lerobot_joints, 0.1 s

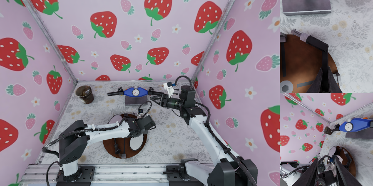R joints 5 71 53 -9 -56 37, 327 -138 282, 43 87 -26, 35 -42 -84, 40. L joints -64 114 80 -35 -24 -53, 257 -67 75, 51 -13 -85, -13 -99 8, 13. Camera -51 -57 802, 63 0 -77, -1 -100 0
{"right_j1.pos": 5.1, "right_j2.pos": 70.8, "right_j3.pos": 53.1, "right_j4.pos": -8.8, "right_j5.pos": -55.7, "right_j6.pos": 37.2, "right_grip.pos": 43, "left_j1.pos": -63.6, "left_j2.pos": 113.5, "left_j3.pos": 80.1, "left_j4.pos": -34.5, "left_j5.pos": -23.8, "left_j6.pos": -53.4, "left_grip.pos": 14}

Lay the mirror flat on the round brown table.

{"right_j1.pos": 5.1, "right_j2.pos": 70.8, "right_j3.pos": 53.1, "right_j4.pos": -8.8, "right_j5.pos": -55.7, "right_j6.pos": 37.2, "right_grip.pos": 43, "left_j1.pos": -63.1, "left_j2.pos": 115.5, "left_j3.pos": 78.2, "left_j4.pos": -36.2, "left_j5.pos": -24.7, "left_j6.pos": -54.6, "left_grip.pos": 0}
